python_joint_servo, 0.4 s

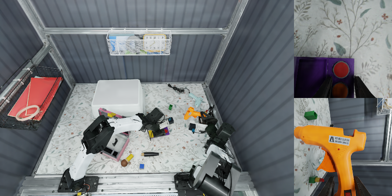R joints -37 67 16 36 -47 -94, 314 -386 163, 97 19 -15, 17 -10 98, 29. L joints -55 130 94 -23 13 19, 282 -165 28, 11 -55 -83, -98 -22 1, 35. Camera -133 -60 867, 64 0 -77, -2 -100 -1
right.servo_j([-0.642, 1.170, 0.280, 0.630, -0.820, -1.645])
right.gripper.move(0.029)
left.servo_j([-0.957, 2.263, 1.635, -0.405, 0.221, 0.339])
left.gripper.move(0.035)

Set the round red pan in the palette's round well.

right.gripper.move(0.000)
left.servo_j([-0.955, 2.193, 1.730, -0.505, 0.237, 0.341])
left.gripper.move(0.034)
